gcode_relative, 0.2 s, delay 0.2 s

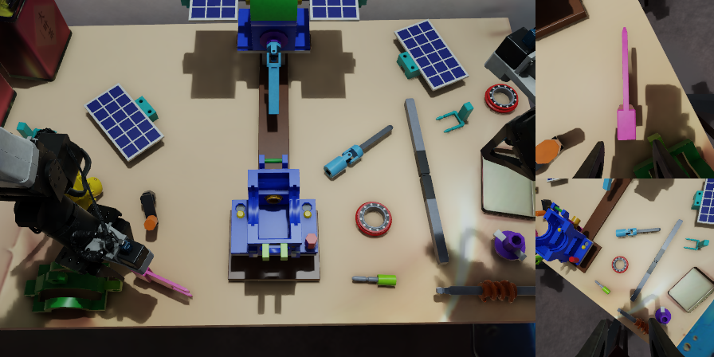R 301 -280 306, 29 38 -88, 57 -81 -16, 36. L 236 222 51, -22 -45 -87, -91 42 1, 44. Camera 12 -7 856, 41 0 -91, -1 -100 -1

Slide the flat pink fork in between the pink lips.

T1 G91 G1 X0.0 Y0.0 Z0.0 A0.0 B0.0 C0.0 S35.8
T2 G91 G1 X-1.9 Y-3.1 Z-6.0 A0.0 B0.0 C0.0 S44.2
